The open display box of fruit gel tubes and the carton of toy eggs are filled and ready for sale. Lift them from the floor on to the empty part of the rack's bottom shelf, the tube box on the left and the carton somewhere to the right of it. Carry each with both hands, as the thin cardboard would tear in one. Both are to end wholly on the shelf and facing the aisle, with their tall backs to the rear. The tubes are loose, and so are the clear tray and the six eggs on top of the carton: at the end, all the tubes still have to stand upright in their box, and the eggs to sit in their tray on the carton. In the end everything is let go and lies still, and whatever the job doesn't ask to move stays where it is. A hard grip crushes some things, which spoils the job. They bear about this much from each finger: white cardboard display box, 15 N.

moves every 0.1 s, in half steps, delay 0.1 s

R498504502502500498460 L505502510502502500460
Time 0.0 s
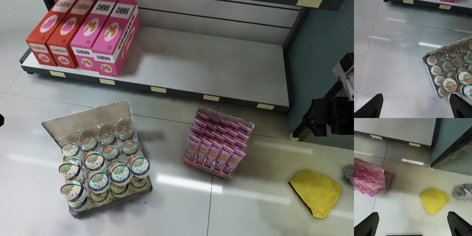C556 R585599317499588547600499503093 L408599312499587549600500501092

R498506506502500498460 L511504521504504502460
R495510512506502494460 L525512546510508503460
R491512516510504493462 L536516564512510503462
R491510510508504492474 L533518554508508500474
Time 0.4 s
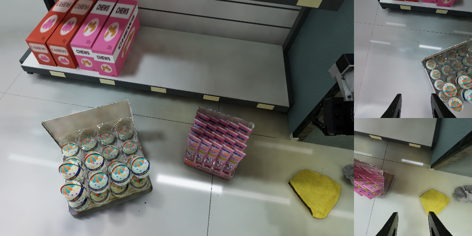C556 R584602319500587549600498504024 L412600318500584554600502496023

R492508506510506493492 L537520552508506500492
R491508510514508493500 L543518557512506501500
R491512512514508493500 L553518561514508501500
R496508506510508495500 L537518544508504500500
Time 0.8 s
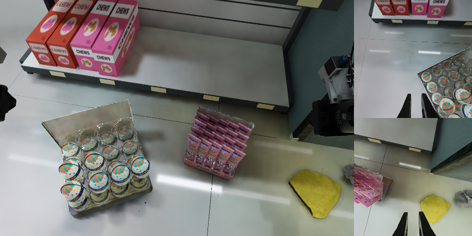C556 R582605322503584553600494503016 L420603328504580560599504488016

R496508506510508495500 L540518538508504498500
R492508508512508493500 L549516545512506499500
R487510509514508493500 L563518552514508499500
R494506506512508495500 L546520537508506498500
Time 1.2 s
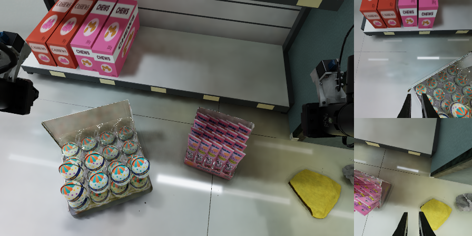C556 R580608324507582557600491502016 L429605336508575566598505483016

R496506504512510495500 L548520531508504496500
R494506506514508495500 L556516533512506497500
R488510505516508495500 L572518536512508495500
R494506504512508497500 L553520525506504496500
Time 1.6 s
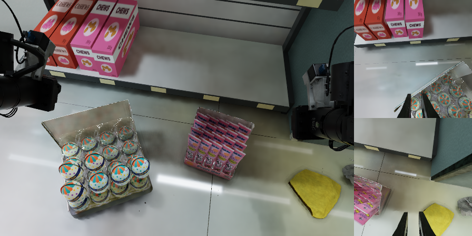C556 R578611326509578562599488500016 L439607342513569571597505477016

R494506502512510499500 L555520521506504496500
R492506506516510499500 L563516522510506495500
R488510503518510497500 L577516522512508493500
R492504500514508499500 L555518515508506494500
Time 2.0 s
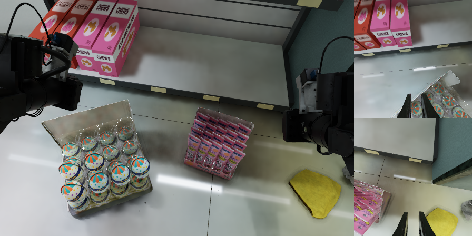C556 R575615327512574567599487497016 L452610346520564574596504471016

R494504500514510499500 L557520511506504494500
R492504502518510499500 L566516510510506493500
R488510501518510499500 L582518509511508491500
R494506498514508501500 L558520503506504494500
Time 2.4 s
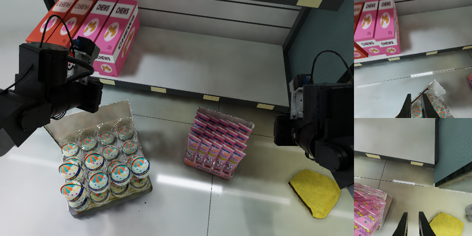C556 R573617327513569571599487495016 L462611347526558577594503466016

R496504498514510501500 L558520499506504492500
R492504498518510501500 L564516498509506490500
R488508497520510503500 L580518495509508488500
R494506496514510503500 L560520495504506492500
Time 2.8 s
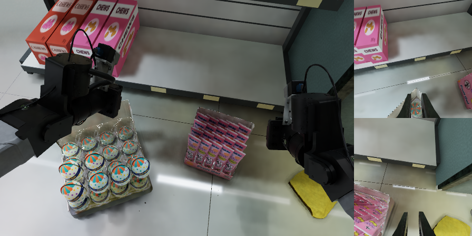C556 R570620328514564576599488492016 L474613347533552579592501461016

R496506496514510503500 L559520489504504492500
R492504496518508503500 L565516486507506488500
R488508493520508505500 L577516478509508486500
R494504494516508503500 L557520483505506490500
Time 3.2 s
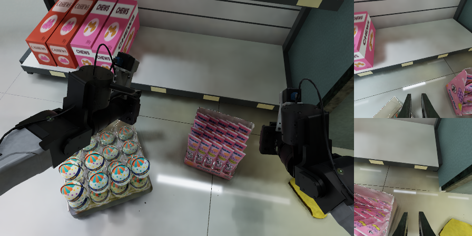C556 R568623327514559580599490490016 L486614345540545579589498455016

R494506492516510505500 L555528485502504492500
R492508492520510507500 L561528486504504492500
R491510489520510507500 L569532480504504492500
R493514486521512509500 L567546482500502494500
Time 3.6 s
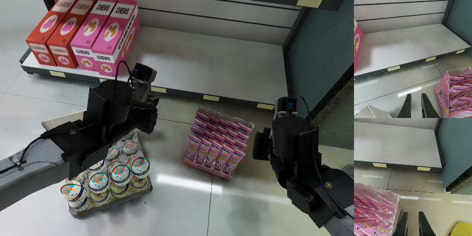C556 R565626326514553584599493488016 L497618341547540579587496451016

R495514486521512509500 L561552490500500496500
R497512486520512509500 L550552495
R503504490514510507500 L530540498
R503500490512510507500 L524530499
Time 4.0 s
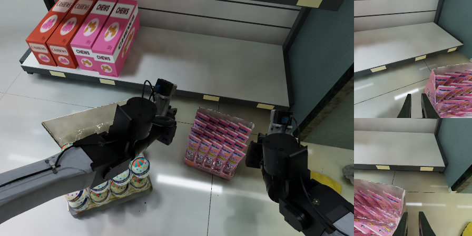C556 R563630324514546588599498485016 L506626339548540578586496449016

R500498492514508509500 L522522503
R498500492514506509500 L526526502
R500500492512506507500 L524524501
R502498492510506505500 L520516501
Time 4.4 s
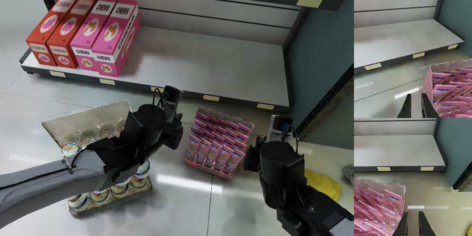C556 R563631323514543589599502484016 L510630339548541578586496450016

R502496494510506505500 L518508503
R502494496508506504500 L512502503
R502494496508506504500 L514502503
R500496496508506504500 L516500503502498494500
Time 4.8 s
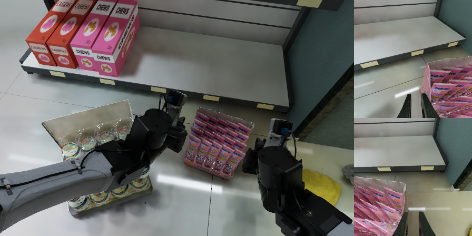C556 R562632322514541590599503483016 L511632339547541578586496450016

R500498496508504504500 L520504503
R502496496508504504500 L516504503
R502494496506504504500 L512500505
R502490498506504504500 L510492505
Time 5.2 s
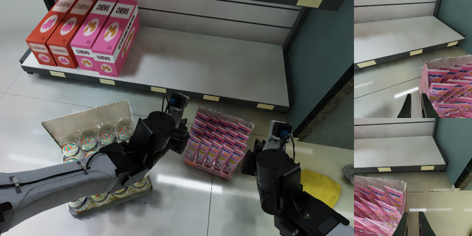C556 R562632322514540591598504483016 L513634339547541578586496450016

R502490498506504504500 L508490504
R502490498506504502500 L508490504
R502490498506504502500 L508490504
R502494500 L508492502
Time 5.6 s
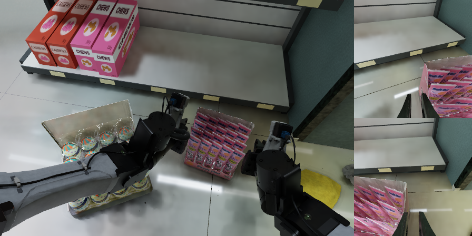C556 R562632322515539591598505482016 L513634339547540578587495450016

R502498500 L506492502
L506490504
L504488504
L502492502
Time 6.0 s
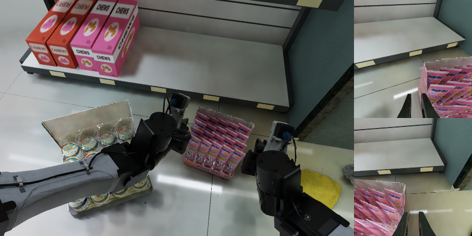C556 R562631322516538591598506481016 L514633339547539579587495451016

L500496502
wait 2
R500508500 L500506500
R500518500 L500516502
R500540502 L504536500498502500500
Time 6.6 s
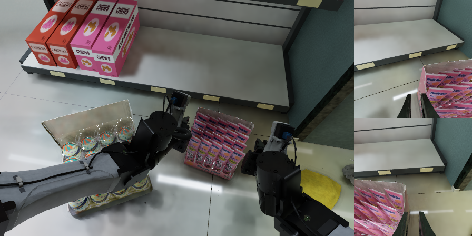C556 R562632322516537592598507481016 L514632340548537579587494451016

R498556502498498500500 L504558498496504500500
R490558503 L513562491494504504500
R482550507494498498500 L517562481492504506500
R471532510 L521554477494504506500
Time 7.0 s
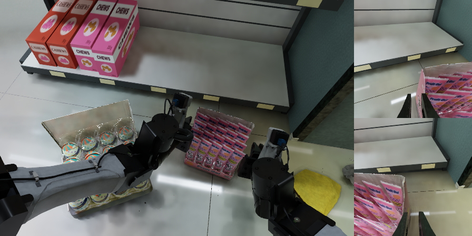C556 R560640323514536592598507482016 L517637341549536579586493450016

R471522510 L523542477496502504500
R479522509 L513548485496500504500
R486524507 L505552490
R494530506 L496556494
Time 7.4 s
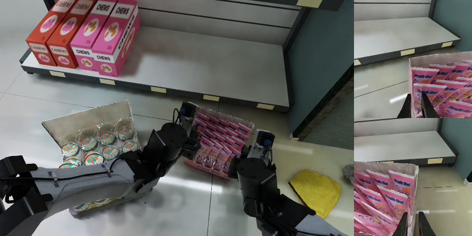C556 R556643324514536592598508482016 L521641339550535579586492449016

R500540500 L492560492496500506500
R502536498 L489562489494500508500
R502530498 L489562487493500510500
R500524500 L489556487494500508500
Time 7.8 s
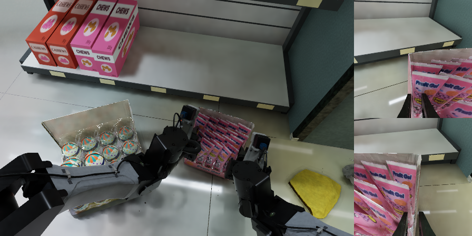C556 R556648325514536592598508482016 L522645339550535579586492449016

R500524498 L489552487494502508500
R500524498 L489554485494502508500
R500520498 L489550485494502508500
R502518500 L489550485494502508500
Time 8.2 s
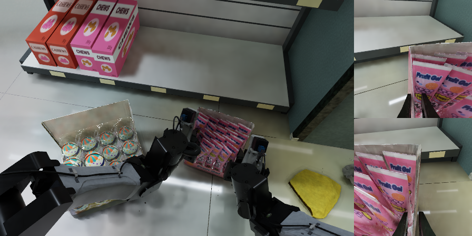C556 R556651324514537592598507482016 L522648339550534580586492450016

R502518500 L489548485494502508500
R500516500 L489544485494502508500
R502512500 L489542485493502510500
R502508500 L489538485494502508500
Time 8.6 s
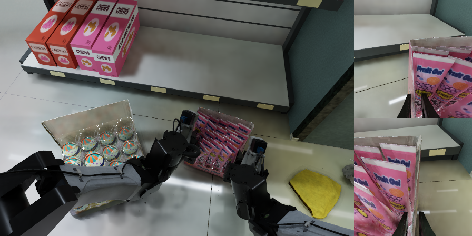C556 R556653324514537592598507482016 L522649339550535580586492450016

R502506500 L489536487494502508500
R502506500 L489536487494502508500
R500506500 L489536485494502508500
R500504500 L491530487494502506500
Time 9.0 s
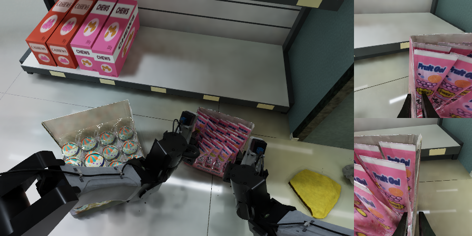C556 R556653324515537592598507482016 L521651339549536579586493450016

L496518492
L500506496
hold
hold
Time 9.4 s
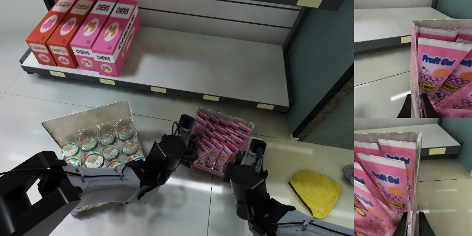C556 R556653324515537592598507482016 L520653338549538579586493450016

R500500500498500500490 L500502498500500502491
R500500500498500500490 L500502498500500502491
hold
hold
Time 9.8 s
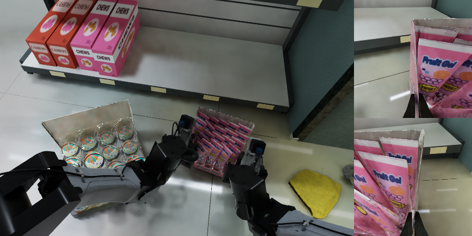C556 R555654324514538592598507482005 L520653338549538578586492450006

hold
hold
hold
hold
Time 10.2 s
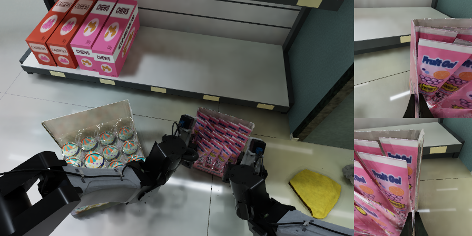C556 R555654324514538591598507482005 L520653338549538578586492450006

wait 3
R500496502502498500500
R500488502502496502500 L500492502
R500482504502494502500 L498484502
R500460508504492502500 L500460506
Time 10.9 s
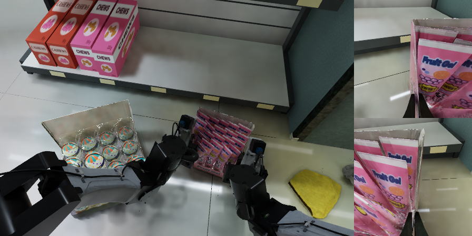C556 R556654324513539591598507483005 L521653337549538578586493450006

R497438512506492502500 L497436510
R497408520508496502500 L497406514504498496500
R496382530512498503507 L497380520506496492500
R496364538518500505500 L496354530511496487500
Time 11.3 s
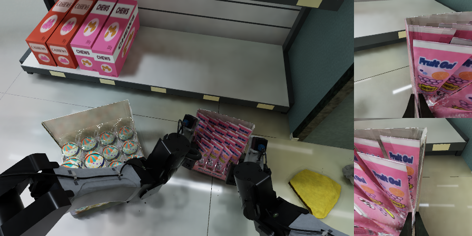C556 R555650322509547588599504488006 L520653335546548575586496449008

R498380538524504507500 L498358532517496483500
R496372542526504507500 L496346534519496483500
R487376551522502507500 L487350545517496485500
R489388549522502507500 L492360542519496483500
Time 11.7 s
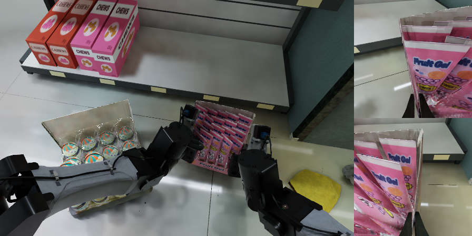C556 R554641325508547588599503489006 L519645338544550575587496451008

R480384561523502509500 L483352551521496481500
R472398570520500509500 L473362559519496483500
R463400584518498509500 L464362572519494485500
R472410566520498509500 L473370557521496483500
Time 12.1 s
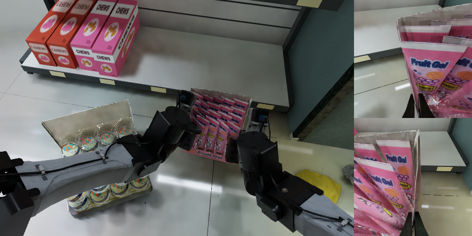C556 R550633333507546589600503491005 L515638345542549576589495454008

R479416555520500509500 L481376545521498483500
R474416563520498509500 L475376551521498483500
R463406582519496511500 L464366568521496485500
R472412568519498511500 L475372557523496485500
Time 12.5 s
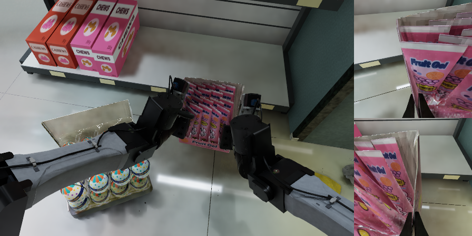C556 R546629341504546589600504494005 L510635351539550577590495457007

R481416557520500509500 L481376549523498483500
R472422562518498509500 L475384553521498483500
R459420580518496509500 L460384566519496485500
R462422576518496509500 L464386564519496485500
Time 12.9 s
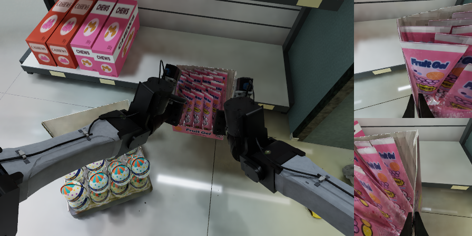C556 R540625348501545590600504496005 L504630358537549579592496460007

R458430572516498509500 L460396562521498485500
R450438571516498507500 L452406561521498485500
R450444563516498507500 L455414555519498487500
R446446561516498507500 L451418555519500487500
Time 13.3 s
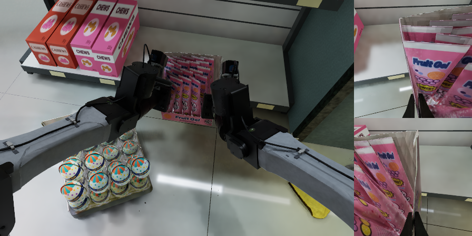C556 R532623357498545589600505500005 L496628365534548581593495464007

R444446559518498509500 L449418553521500487500
R442444559518498509500 L447416553521498487500
R461444544518500509500 L468416540521500487500
R468444540518502509500 L474418537523500487500
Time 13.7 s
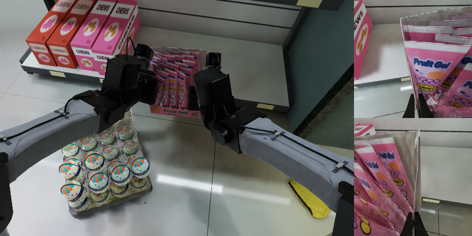C556 R524624363495545589600505503005 L488629371532549581594494466007

R470442538518502509500 L476418537523500487500
R468442540518502509500 L472418536521500489500
R472444534516502509500 L476422533521502489500
R476444531516502509500 L482422531521502489500
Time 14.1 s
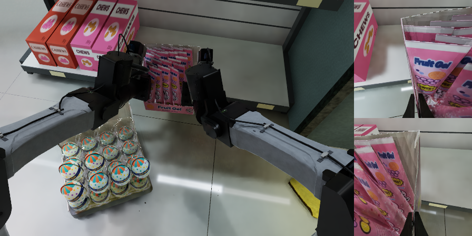C556 R520624367494545589600505504005 L483629373532548582594494467007

R478444529516502509500 L484422529521502489500
R480444529518502509500 L486420529521502489500
R480442529518502509500 L486418529523502489500
R478442531518502509500 L484418529523502489500
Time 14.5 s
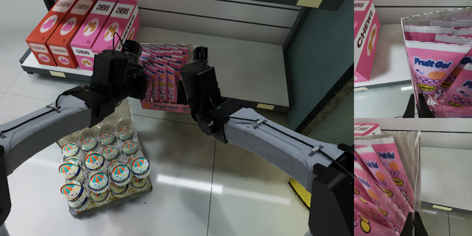C556 R518625368494545589600505505005 L481630374531549581594493468007

R482438527518502509500 L488416527523502489500
R487440523518502509500 L493416524523502491500
R493440522518504509500 L499416522523502489500
R493440520518504509500 L499416522523502489500
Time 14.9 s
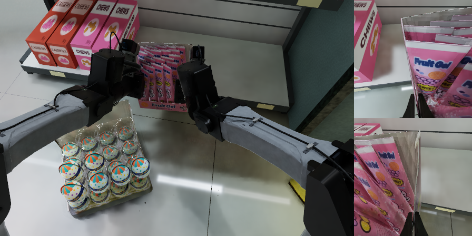C556 R517625369493545589600505505005 L480630375531549582595493468007

R493440520518504509500 L499416522523502489500
R493440520518504509500 L499416522523502491500
R493448516514502509500 L499424518519502491500
R495464510510502507500 L501440510514502493500
R496482504504500504500 L502462502508502494500
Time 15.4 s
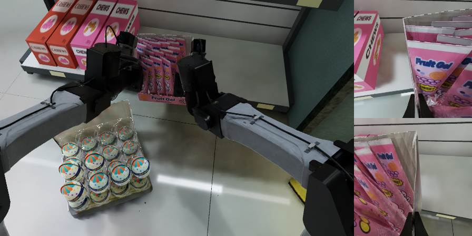C556 R516618372494539592600507504005 L479623379533542585594493467007

R498494502 L502474496
R498496500 L502478496
R498496500 L504478496
R498496500 L502478496
L502480496
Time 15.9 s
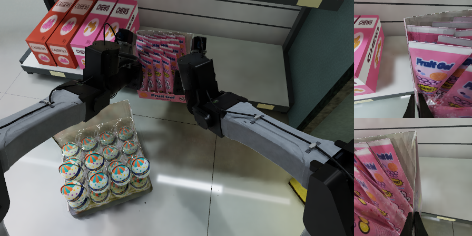C556 R516618372494538592600508503005 L479622379533541585594493467007

L502482494
L504484494
L502488496
R498504498 L502492498
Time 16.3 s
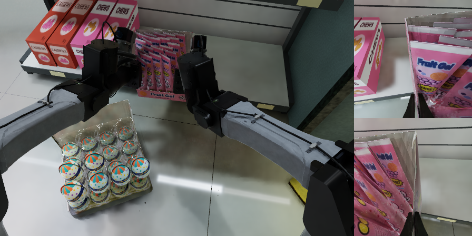C556 R516617372494538592600508503005 L479620379533540586594493467007

R498504498
R498504498
R498504498
R498504498
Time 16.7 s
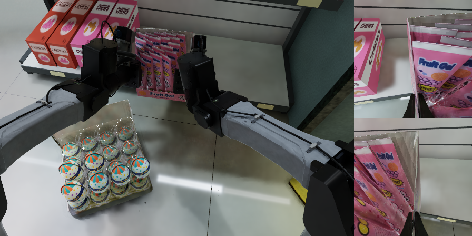C556 R516617372494538592600508503005 L479620379533540586594493467007

R498506506 L500500506
R497506514 L499502514
R498510534496498500500 L500504534496500500500
R497520554492500500500 L499514552492500502500
R500538572490500499500 L506540574490500503500
R501556578488498497500 L511576587486502505500
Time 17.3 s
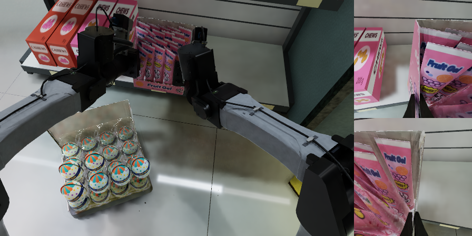C556 R515614379494537593599511502005 L478611385534536587594492467006

R501560556488498495500 L510588567484502505500
R501564556490496493500 L508592565486502505500
R500558562494496496500 L510584571488500503500
R503546558496496496500 L510574569492500504500
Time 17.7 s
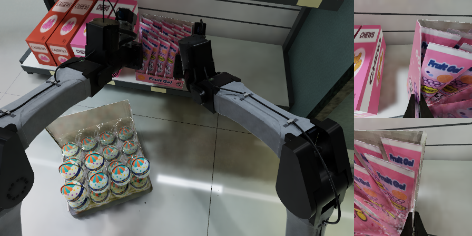C556 R516621390494540591599511501004 L479618396534540585594492467006

R503554560494496494500 L512582569492500504500
R501558558494496494500 L508584567490500503500
R499554552496494494500 L507582560490500501500
R500558540494494494500 L509586549490500501500
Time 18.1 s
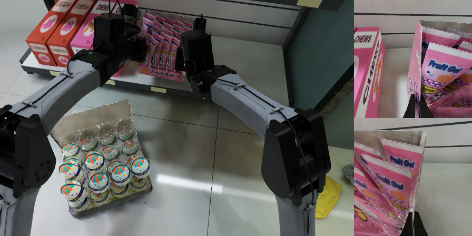C556 R517625400495540591599512501004 L480622405533540585594492467006

R500556532494494494500 L508584541490500501500
R498550528496494494500 L506580536492500502500
R495542518496494494500 L502570526492500502500
R493542514496494494500 L501570520492500502500
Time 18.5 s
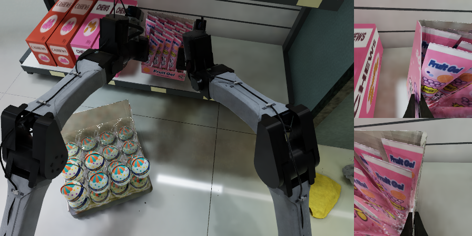C556 R519629404495541591599511500004 L481626410534541585594492466006

R493542510496494494500 L501570516492500502500
R495544510496494494500 L501572516492500502500
R498544508496494494500 L503572514492500502500
R498546506496494494500 L505574514492500502500
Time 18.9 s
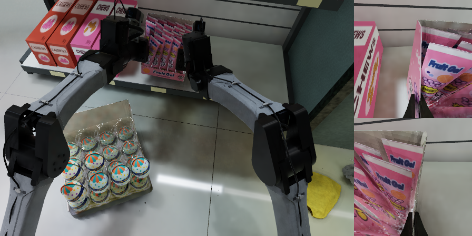C556 R518631405494541591599512501004 L481628411534541585594492467006

R498546504496496494500 L505576512492500502500
R498548502494496494500 L503576510492500502500
R498550500494496494500 L503578510492500504500
R498554500492496494500 L502582508490500503500
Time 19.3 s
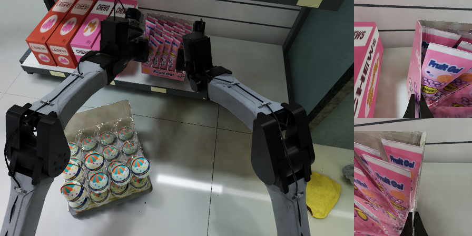C556 R518631406494539592599512501004 L481628412534539586594492467006

R498556498492496494500 L502584508488500503500
R498558496490496491500 L502586506488500503500
R498556496490496491500 L502584506488500503500
R498556496490496491500 L502586506488500503500
R500556496490496491500 L502584506488500503500
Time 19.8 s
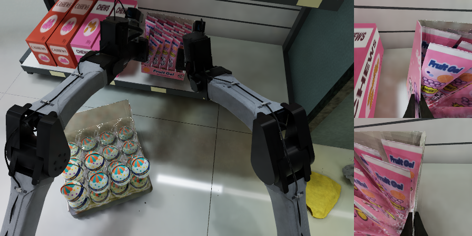C556 R518631406494539592599512501004 L481628412534539586594492466006

R498554496490496491500 L500580504488498503500
R496544494492496494500 L498568500488498503500
R496528494496496496500 L496548500490498503500
R498518494 L498526498494498502500
